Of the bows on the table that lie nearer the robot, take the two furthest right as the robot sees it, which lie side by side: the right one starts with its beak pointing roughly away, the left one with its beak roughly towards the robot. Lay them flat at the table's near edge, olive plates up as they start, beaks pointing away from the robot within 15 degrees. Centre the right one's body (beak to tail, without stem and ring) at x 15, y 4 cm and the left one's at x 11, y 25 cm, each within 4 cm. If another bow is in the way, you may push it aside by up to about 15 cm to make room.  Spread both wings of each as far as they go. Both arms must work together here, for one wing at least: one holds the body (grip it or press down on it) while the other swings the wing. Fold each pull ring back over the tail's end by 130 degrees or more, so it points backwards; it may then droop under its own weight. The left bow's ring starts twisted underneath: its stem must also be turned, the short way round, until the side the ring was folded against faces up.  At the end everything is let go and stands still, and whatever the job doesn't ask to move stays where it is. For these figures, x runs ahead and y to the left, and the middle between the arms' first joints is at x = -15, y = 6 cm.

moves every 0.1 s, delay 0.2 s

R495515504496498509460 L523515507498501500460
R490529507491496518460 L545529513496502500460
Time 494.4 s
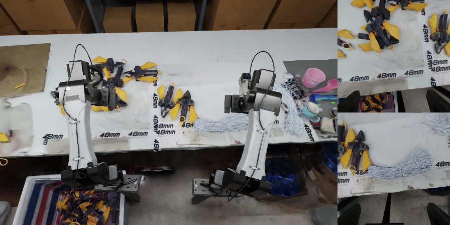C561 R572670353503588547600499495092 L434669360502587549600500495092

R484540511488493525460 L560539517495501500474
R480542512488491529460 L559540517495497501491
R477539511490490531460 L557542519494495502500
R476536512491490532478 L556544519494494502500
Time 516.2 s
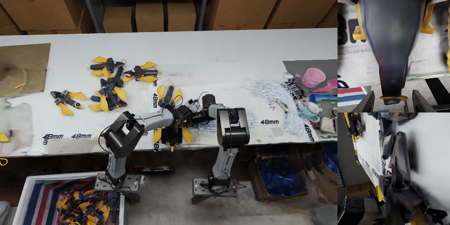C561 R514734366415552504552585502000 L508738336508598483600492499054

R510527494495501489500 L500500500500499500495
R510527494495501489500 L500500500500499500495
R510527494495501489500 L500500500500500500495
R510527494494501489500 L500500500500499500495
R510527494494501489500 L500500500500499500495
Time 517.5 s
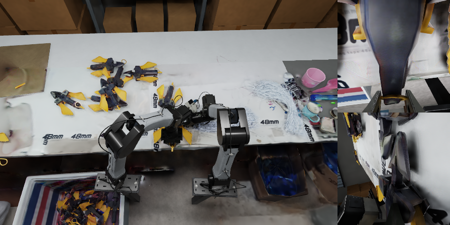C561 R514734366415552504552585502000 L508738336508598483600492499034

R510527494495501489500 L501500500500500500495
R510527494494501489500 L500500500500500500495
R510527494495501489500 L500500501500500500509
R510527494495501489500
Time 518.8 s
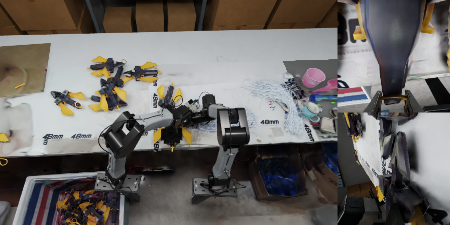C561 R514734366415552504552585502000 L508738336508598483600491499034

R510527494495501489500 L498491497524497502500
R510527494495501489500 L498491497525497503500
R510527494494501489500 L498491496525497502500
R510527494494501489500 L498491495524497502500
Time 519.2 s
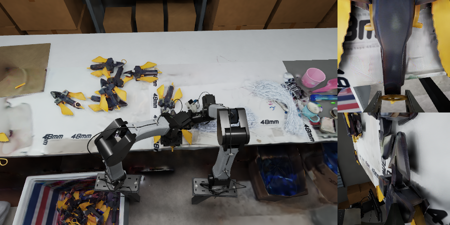C561 R514734366415552504552585502000 L508736336510599505600490499034

R510527494495501489500 L497492494522497502500
R510527495495501489500 L497493493517497502500
R510527494495501489500 L497494494514497501500
R510527494495501489500 L497496496509497501500
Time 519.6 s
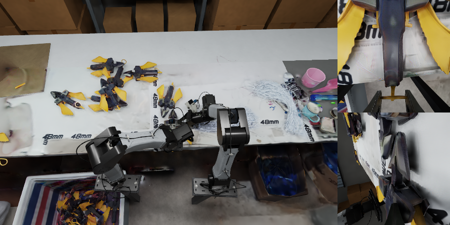C561 R514734366415552504552585502000 L508733333509595529600491498034

R510527494495501489500 L497498498506497501500
R510527494495501489500 L497499500504498501500
R510527494495501489500 L497500500503498501500
R510527494495501489500 L496500501503498501500
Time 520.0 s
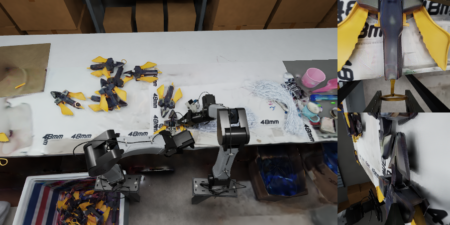C561 R514734366415552504552585502000 L508732332509593537600491498034

R510527494494501489500 L496500501503499501500
R510527494494501489500 L496500501
R510527495495501489500 L497500501
R510527495495501489500 L497500502
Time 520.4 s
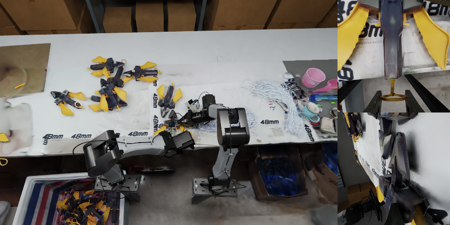C561 R514734366415552504552585502000 L508732332509592538600491499034

R510527495495501489500 L497500502
R510527495495501489500 L497500502
R510527495495501489500 L497500502
R510527495495501489500 L498500502
R510527495495501489500 L498500502
R510527495495501489500 L499500502
R510527495495501489500
R510527495495501489500 L499500501500500501540
R510527495495501489500 L499500501500500501540
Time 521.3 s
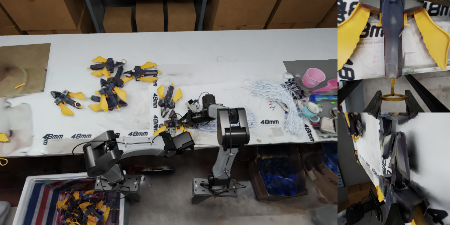C561 R514734366414552504552586502000 L508732332509592539600491499034

R510527495495501489500 L501501499499500500520
R511527495495501489500 L503501497
R510527495495501489500 L503501497
R510527495495501489500 L503501497
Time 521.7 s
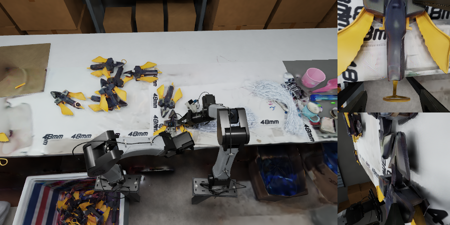C561 R514734366414552504552586502000 L507732332507591541600493499074

R510527495495501489500 L503501498
R511527495495501489500 L504500503490501504500
R510527495495501489500 L506499508482501510500
R510527495495501489500 L511498517477501506500
R510527495495501489500 L514498521476502499500
R510527495495501489500 L511500517475504496500
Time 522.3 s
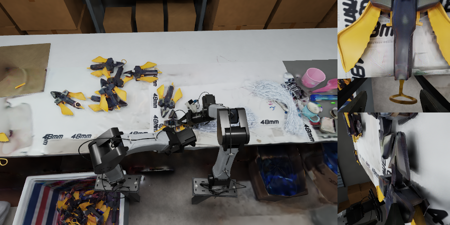C561 R514734366414552504552586502000 L505732333497595530600503502074

R510527495495501489500 L511501512474505495500
R511527495495501489500 L512501506482505494500
R510527495495501489500 L513501502490505494500
R510527495495501489500 L511499499495504495500
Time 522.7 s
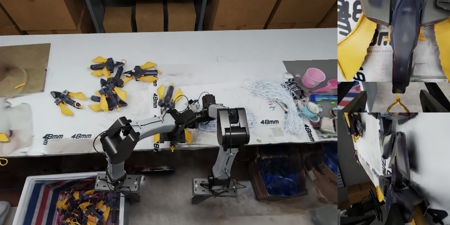C561 R514734366414552504552586502000 L506732340495600506600505503074

R510527495495501489500 L509499501497503497500
R510527495495501489500 L507499502498502498500
R510527495495501489500 L507500503498502498500
R510527495495501489500 L505500503
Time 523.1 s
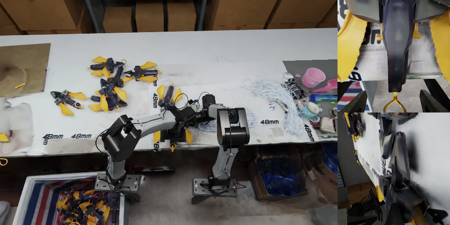C561 R514734366414552504552586502000 L507732339498600500600502500074

R510527495495501489500 L502500502
R510527495495501489500
R510527495495501489500
R510527495495501489500
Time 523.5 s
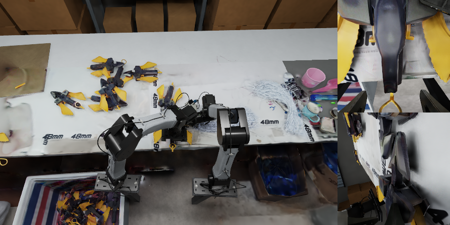C561 R514734366414552504552586502000 L509732339499600499600501499074

R511527495495501489500
R511527495495501489500 L500500500500499500460
R510527495495501489500 L500500500500500500460
R510527495495501489500 L500500500500500500471
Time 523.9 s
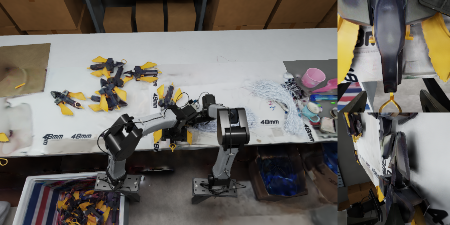C561 R514734366414552504552586502000 L509732339499600498600501499064

R511527495495501489500 L500500500500500500489
R510527495495501489500 L500500500500500500495
R510527495495501489500
R510527495495501489500
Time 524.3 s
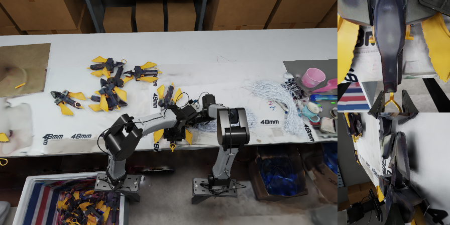C561 R514734366414552504552586502000 L509732339499600498600501499025

R510527495495501489500
R510527495495501489500 L497501497500499500500
R510527495495501489500 L494501494
R511527495495501489500 L494500487
R510527495495501489500 L493500479
R510527495495501489500 L494496472
R510527495495501489500 L497492468
R510527495495501489500 L499493465
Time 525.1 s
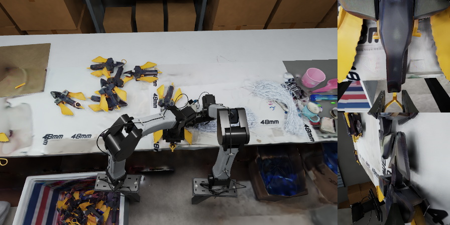C561 R514734366414552504552586502000 L507733337498600497600502499025

R510527495495501489500 L498497463
R511527495495501489500 L497503465
R510527495495501489500 L497508467
R510527495495501489500 L498513473
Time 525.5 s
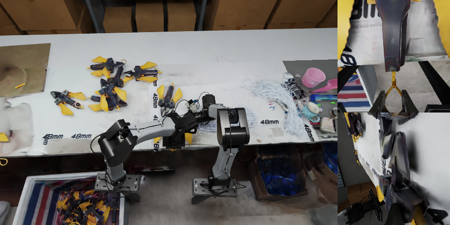C561 R514734366414552504552586502000 L508731328498600498600502498025

R510527495495501489500 L498516476
R511527495495501489500 L497516482
R511527495495501489500 L497517486
R510527495495501489500 L496513489
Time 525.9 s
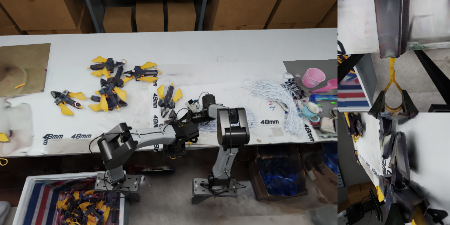C561 R514734366414552504552586502000 L508735322499600498600501499025

R510527495495501489500 L494511490
R510527495495501489500 L494500491
R510527495495501489500 L494491491
R511527495495501489500 L496474495
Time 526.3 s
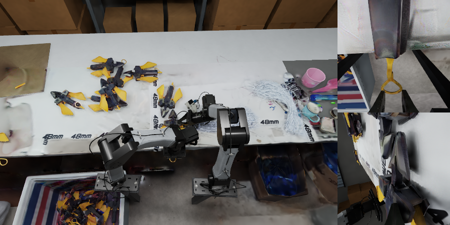C561 R514734366414552504552586502000 L509738321500600499600500500025

R510527495495501489500 L501458500
R510527495495501489500 L508450511503500494500
R511527495495501489500 L508451517504500494500
R510527495495501489500 L505469514503500495500
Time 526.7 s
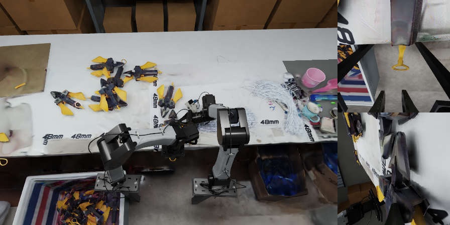C561 R514734366414552504552586502000 L506731320494600496600506500025

R510527495495501489500 L503484508503501496500
R510527495495501489500 L500493502502502498500
R510527495495501489500 L499493500
R510527495495501489500 L500493500
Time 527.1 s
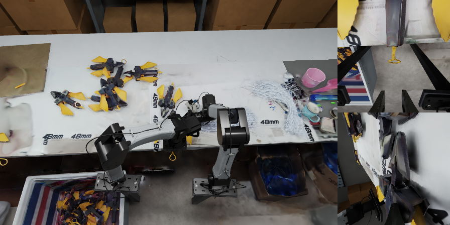C561 R514734366414552504552586502000 L508723323498600497600502501025

R510527495495501489500 L500493501
R511527495495501489500 L500494501
R510527495495501489500 L500495501
R510527495495501489500 L500497501
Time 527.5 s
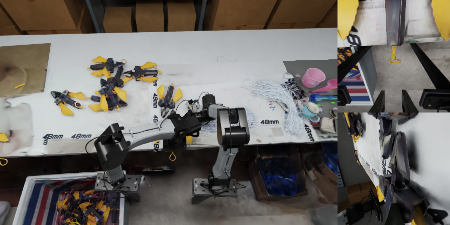C561 R514734366414552504552586502000 L508722323498600498600502500025

R511527495495501489500
R511527495495501489500
R510527495495501489500
R510514498495501489500 L500500500501500500520
R510501501495501489500 L500500500500500500520
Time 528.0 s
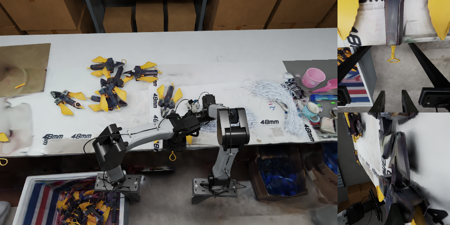C561 R514734366414552504552586502000 L508721323499600498600501500025

R519487504497501489500 L493496524503502500510
R526473510502501491500 L486492548505504500500
R530461518512497495500 L480490567507506500500
R531451527522494499500 L478493570507510502500
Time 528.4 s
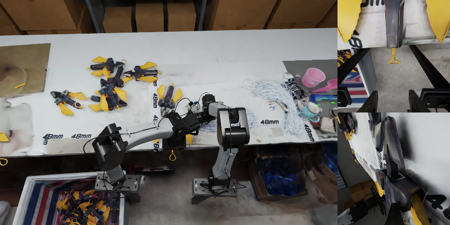C561 R516734362418557496557582490000 L507720327500600500600500500044

R522452531532487503500 L480500569506512504500
R514457529537482505500 L483505569505513504500
R507460528540478507500 L487509570505513504500
R504462528540477508500 L491512572506513503500
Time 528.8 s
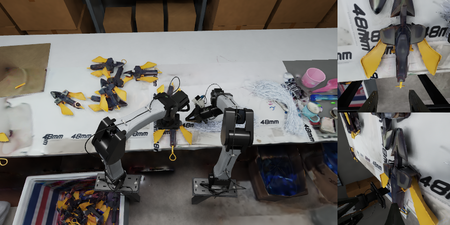C561 R524723366419558498558581502000 L501714351503599510600497497044

R503465528540477509530 L498517573506513502500
R503467528539478510530 L501521572506512502500
R504466528540478511518 L505525571506512502500
R504466528540478511500 L506527570505511502500
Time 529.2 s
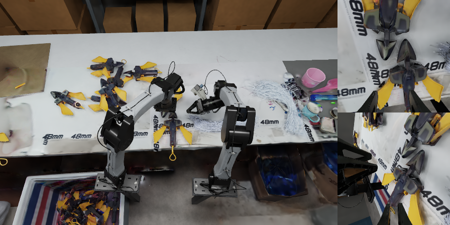C561 R525713372416554497549578540021 L500715376504598518599498487044

R504466528541478511500 L507527570505510501500
R503466528541478511500 L507528571506510501500
R503476522532484508500 L504524546503508501500
R503486516524491506500 L501521520500505502500
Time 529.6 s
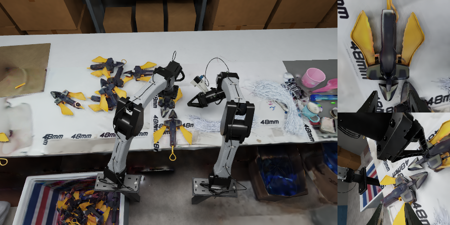C561 R526703377413548493529564571030 L503719401507596527598499478044

R504492510514496504500 L501515504498503501500
R504493508508499503500 L502512502
R504493508506501503500 L502513502
R504493508504501502500 L502514501
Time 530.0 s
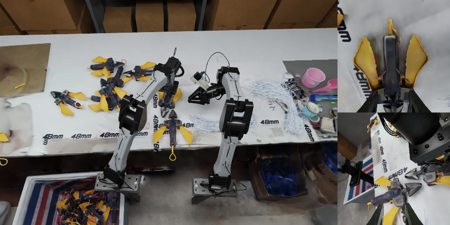C561 R526700380412546492518549585030 L503722409508595530597500474044

R503494507503501502500 L501514500
R501496504 L501511500
L501506500
L501503500
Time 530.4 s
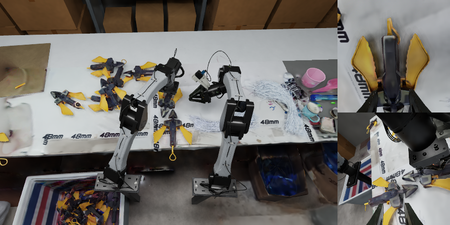C561 R527699382411545494517546587030 L503724409507595529596501473044

hold
hold
hold
hold
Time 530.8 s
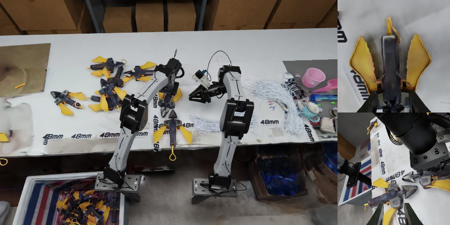C561 R527699382411544494517546587030 L504725409507596528596501473044

L498509502499498500500
L496517505499496500500
L496524506499497501500
L497528504498497501500
L498530500497498502500
L498530499496498502500
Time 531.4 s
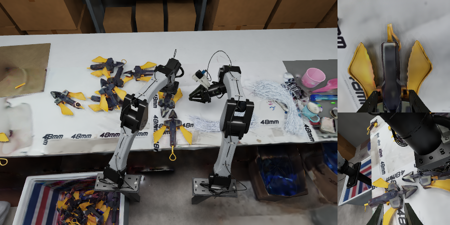C561 R527699382411544494517546587030 L504728412509595531597500474044

L497528498496498502500
L497524498496498501500
L497518497497498501500
L497516497497498501500
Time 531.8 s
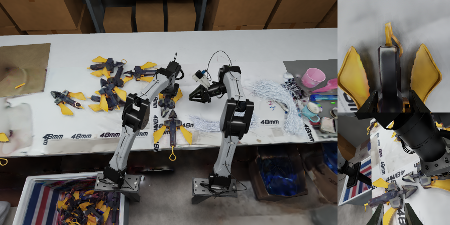C561 R527699382411544494517546587030 L505734414508595530597500474044

L497516497497498501500
L497519497497498501500
L497519497497498501500
L496518496497498502500
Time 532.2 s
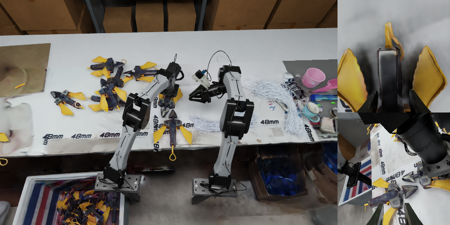C561 R527699382411544494517546587030 L505737415508595530597500474044

L496516495497498502500
L496514495497498502500
L496512494497498501500
L496511494497498501500
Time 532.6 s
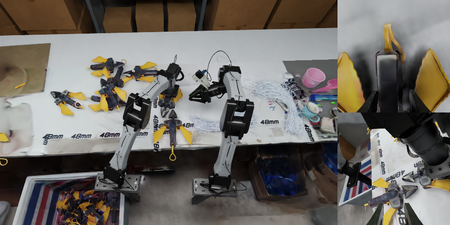C561 R527699382411544494517546587030 L505738415508595530597500474044

L496511494497498501500
L496509494497498501500
L497507496498499501500
L498504498
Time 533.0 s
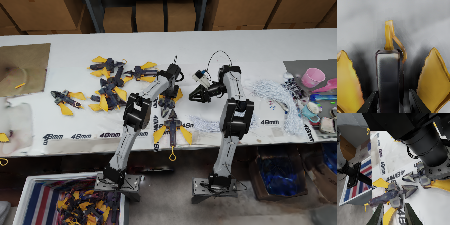C561 R527699382411544494517546587030 L505740415508595529597500475044

L499503498
L499502499
hold
hold
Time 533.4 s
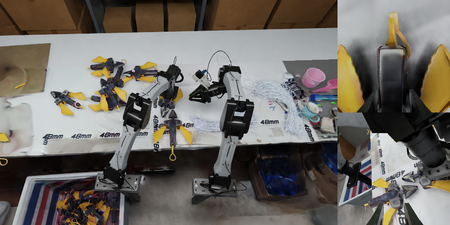C561 R527699382411544494517546587030 L504741414507596528597500476044

L500500501500500500460
L500500501500500500460
L500499501500500500467
L500499501500500500467
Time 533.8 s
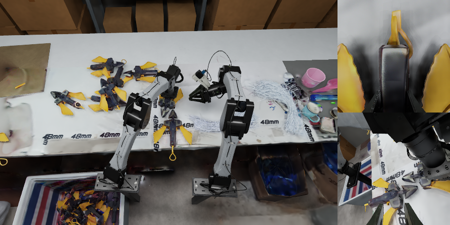C561 R527699382411544494517546587030 L504741414507596528597500476035

L500499501500500500467
hold
hold
hold
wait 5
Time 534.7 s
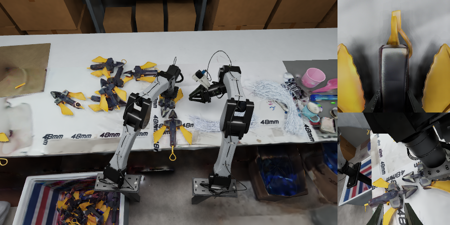C561 R527699382411544494517546587030 L504741414507596528597500476035

L500490500
L500480500
L499467499
L499455501503500498490
L494445494505502498490
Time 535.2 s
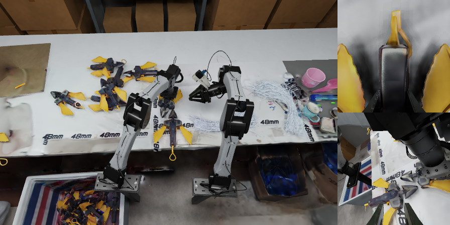C561 R527699382411544494517546587030 L503740413505597525597501476035

L490436489507503498490
L483435483514514498490
L478438480520524497490
L472448476521531499490
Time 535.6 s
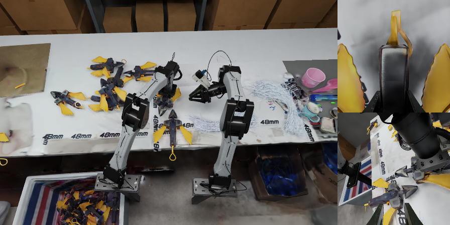C561 R527699382411544494517546587030 L500732410505597524597502475035

L469459472520535502490
R485495503502499500500 L471467470519537503490
R470489506505497501500 L473469469520538504490
R458482508506496502500 L476467470521539503490
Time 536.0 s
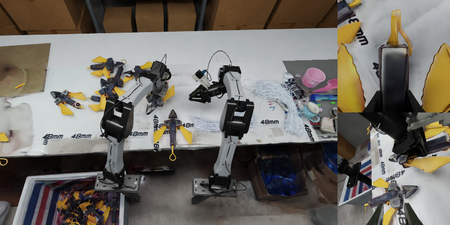C561 R527699382411544494517546587030 L489719405516589542588507453035

R449477506506495503500 L478466470522540503490
R449474506505496504500 L479466470523541502490
R451473506504497504500 L481468469523542502490
R451471506504497504500 L483468468524542502490
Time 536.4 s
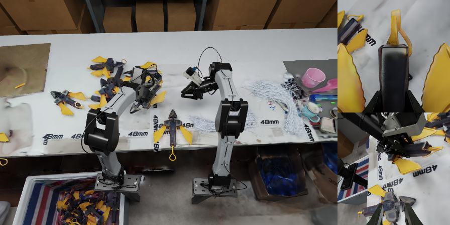C561 R515696386411546493513539591030 L477713399529581551569519430035

R451473506504496504500 L486468468525543501490
R466482502501497504500 L497473476520534500490
R481493500498499503500 L508480482515524500490
R492499499497500502500 L515486485509516499490
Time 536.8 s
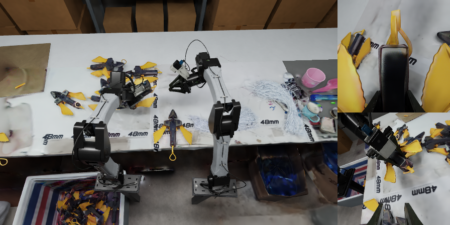C561 R500688389411545493508530595030 L466707392545573552543534416035

R495499500498500502500 L513488487506510498490
R495499500 L511488489505507498490
R495499500 L509489489505505498490
R496498500 L508490492504504498490
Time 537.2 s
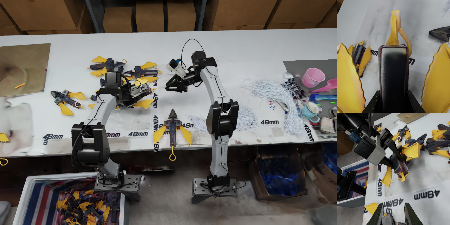C561 R498687389411545492508532594030 L466706391551569550532539414035

R497497500 L506493496503503499490
R498497500 L503498499
R499498499
hold
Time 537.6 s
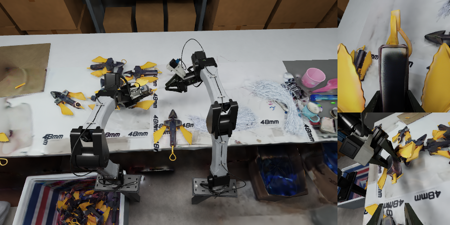C561 R498687390410543492508533594030 L468703388554567551529542414035

hold
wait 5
R494502499507496501500
R489504498513493502500
R486507496517491502500
